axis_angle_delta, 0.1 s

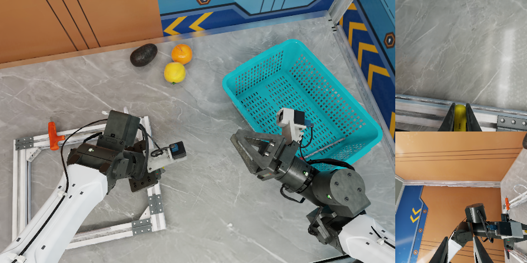R 319 -109 258, 68 71 17, 10 14 -98, 30. L 340 60 66, 5 -46 -89, -100 -9 -1, 14. Camera 160 7 774, 34 -8 -94, -20 -98 1

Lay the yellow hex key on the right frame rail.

right rotation: 0.12 -0.98 -0.12 0.1; gripper: 3.1
left position: -0.2 0.1 -0.1; rotation: 0.53 0.84 0.12 0.5; gripper: 0.0
